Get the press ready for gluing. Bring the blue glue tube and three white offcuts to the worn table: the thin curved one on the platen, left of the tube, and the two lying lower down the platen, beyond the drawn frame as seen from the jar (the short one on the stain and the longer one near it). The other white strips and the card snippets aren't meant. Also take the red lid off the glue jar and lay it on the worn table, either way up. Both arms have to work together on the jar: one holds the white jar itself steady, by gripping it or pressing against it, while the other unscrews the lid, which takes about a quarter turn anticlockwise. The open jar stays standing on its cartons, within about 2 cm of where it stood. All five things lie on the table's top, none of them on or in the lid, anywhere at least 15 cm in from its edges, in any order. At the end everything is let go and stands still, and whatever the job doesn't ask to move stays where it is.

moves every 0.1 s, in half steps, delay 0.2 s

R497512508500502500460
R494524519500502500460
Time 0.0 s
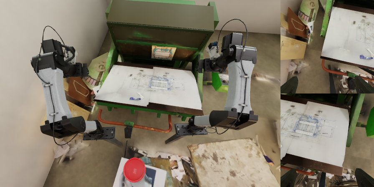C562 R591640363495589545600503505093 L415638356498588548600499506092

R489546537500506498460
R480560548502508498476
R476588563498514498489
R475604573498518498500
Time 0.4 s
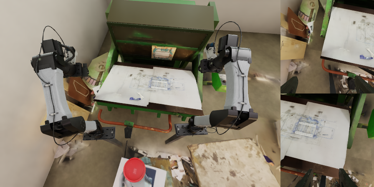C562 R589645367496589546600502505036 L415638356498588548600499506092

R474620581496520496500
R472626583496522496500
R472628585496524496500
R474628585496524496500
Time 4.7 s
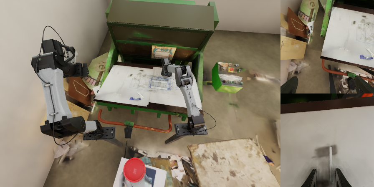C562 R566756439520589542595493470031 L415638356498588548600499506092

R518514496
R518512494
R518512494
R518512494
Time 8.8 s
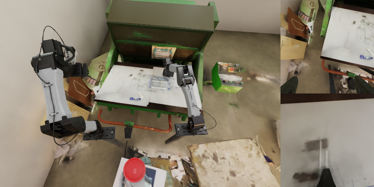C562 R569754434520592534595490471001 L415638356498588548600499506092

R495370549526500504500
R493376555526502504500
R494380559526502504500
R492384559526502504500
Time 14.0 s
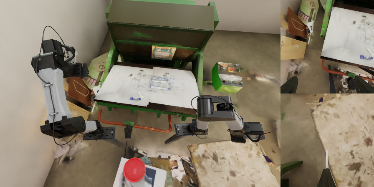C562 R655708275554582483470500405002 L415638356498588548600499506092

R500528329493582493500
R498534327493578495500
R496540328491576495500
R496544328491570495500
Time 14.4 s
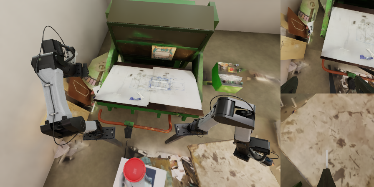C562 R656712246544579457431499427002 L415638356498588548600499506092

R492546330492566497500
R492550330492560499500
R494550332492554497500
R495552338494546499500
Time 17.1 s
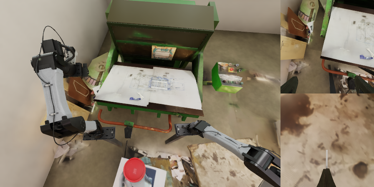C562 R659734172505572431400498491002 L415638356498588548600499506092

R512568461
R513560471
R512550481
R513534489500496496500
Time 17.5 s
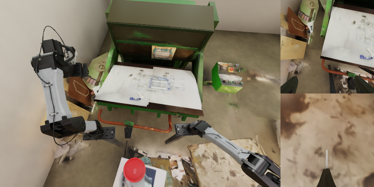C562 R659746166503572431400497492002 L415638356498588548600499506092

R515524491497494494500
R515512493497496494500
R512504495500496496500
R510500497
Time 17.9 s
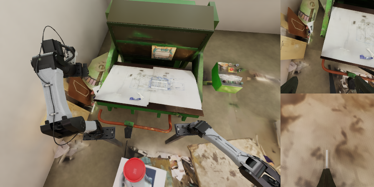C562 R659753164504572430400497492002 L415638356498588548600499506092

R510500497
R510500499
R510500499
R508500499
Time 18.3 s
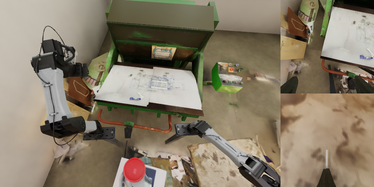C562 R660753164504571430400497492002 L415638356498588548600499506092

R506500499
hold
hold
hold
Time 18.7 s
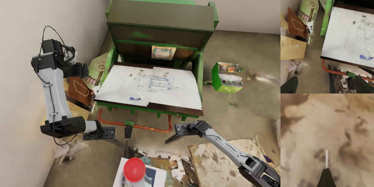C562 R661753164506572430400499490002 L415638356498588548600499506092

hold
R500500500500500500529
R500500500500500500529
R500500500500500500515
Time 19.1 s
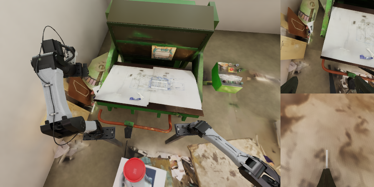C562 R661753164506572430401499490008 L415638356498588548600499506092

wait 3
R498482502
R498466504
R498434524500498500500
R496404545500496500500
R497372579500490498500
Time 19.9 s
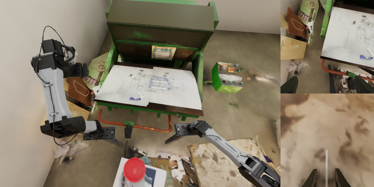C562 R660753164506572431401498490029 L415638356498588548600499506092

R508348602495482494500
R516352631497472494500
R518370651500464496500
R510396666506456499500
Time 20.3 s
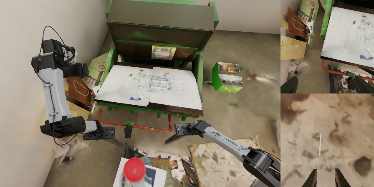C562 R656739178507574434401497486029 L415638356498588548600499506092

R502412671508452501500
R500422675510446501500
R501430681510440503500
R499442685510434503500
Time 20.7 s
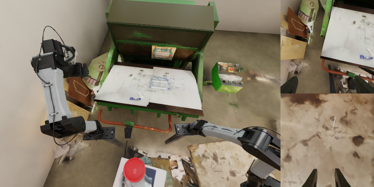C562 R656724204520577440407497465029 L415638356498588548600499506092

R498450687511430505500
R496460691511426505500
R494464691511424505500
R492472692508422503500
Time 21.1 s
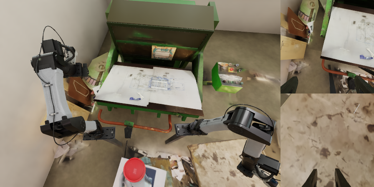C562 R656715233535582455424497436029 L415638356498588548600499506092

R490478692506420503500
R484486692506418501500
R480490691504418502500
R474492687504420500500
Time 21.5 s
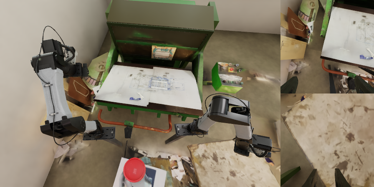C562 R655710263546585476457498410029 L415638356498588548600499506092

R469494686502422500500
R461496682502424500500
R455500679502424502500
R434504669502424502500
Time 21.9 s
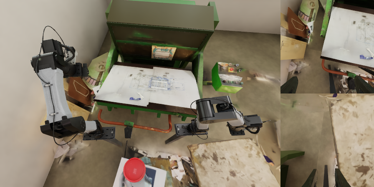C562 R654708295552586501502499400029 L415638356498588548600499506092

R419506660502426502500
R400506650500426502500
R387510641500426502500
R378512632502426502500
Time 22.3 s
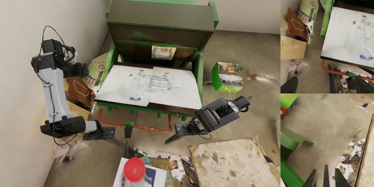C562 R646707325546586523546500411029 L415638356498588548600499506092

R375514626502426502500
R371518625502428504500
R371516625502430504500
R378508632508434503500
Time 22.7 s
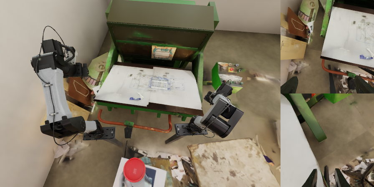C562 R627709349531586541580500440029 L415638356498588548600499506092

R380504636513438505500
R378514632511444507500
R374520629509446509500
R373526627509452509500
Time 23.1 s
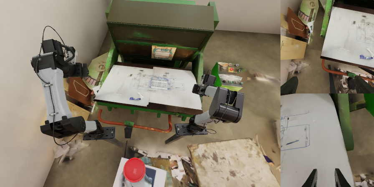C562 R607712372512585552596503473029 L415638356498588548600499506092

R375530624509454509500
R375536622507458511500
R375540620507462511500
R375542620507466509500
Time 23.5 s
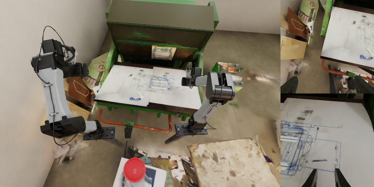C562 R588719394495583556600507499029 L415638356498588548600499506092

R375544618507468509500
R378546616505472508500
R382546612505474508500
R396542592503480506500
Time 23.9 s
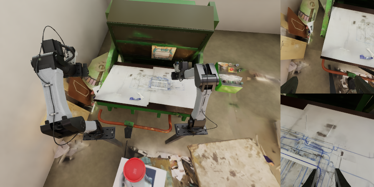C562 R570729417481581556598510517029 L415638356498588548600499506092

R409538577500484504500
R429528555498488502500
R444520542500490502500
R462508520500494504500
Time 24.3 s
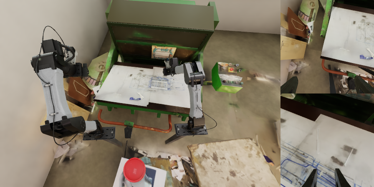C562 R555737434475580555596512527029 L415638356498588548600499506092

R476502504
R482498496
R481498494
R483498494
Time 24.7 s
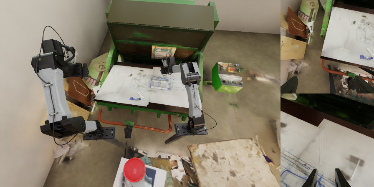C562 R551739438473579555595512529029 L415638356498588548600499506092

R483500494
R483500494
R487498495
R494498499
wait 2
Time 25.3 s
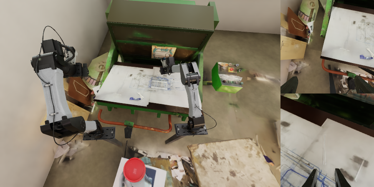C562 R549739437472579554594513531029 L415638356498588548600499506092

hold
R499506508
R495514513
R488532521
R482552522
